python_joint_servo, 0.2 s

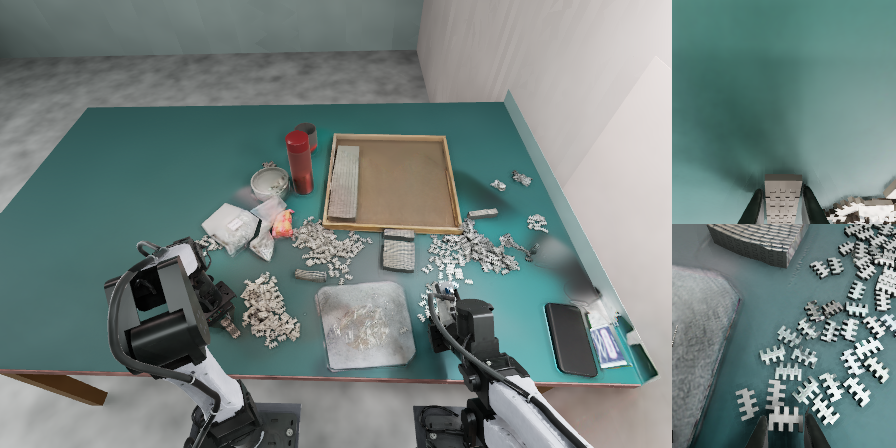R joints 9 47 6 -3 -3 -5, 237 -184 29, 71 16 -68, 26 -97 4, 19. L joints 26 101 57 -57 6 -22, 229 323 14, -11 -15 -98, 75 -66 2, 20. Camera -96 21 809, 62 4 -78, 2 -100 -3
right.servo_j([0.159, 0.819, 0.113, -0.054, -0.044, -0.093])
right.gripper.move(0.019)
left.servo_j([0.448, 1.755, 1.000, -0.992, 0.098, -0.391])
left.gripper.move(0.020)

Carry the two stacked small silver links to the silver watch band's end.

right.servo_j([0.160, 0.779, 0.116, -0.047, -0.082, -0.088])
right.gripper.move(0.015)
left.servo_j([0.446, 1.751, 0.997, -0.993, 0.079, -0.397])
left.gripper.move(0.016)
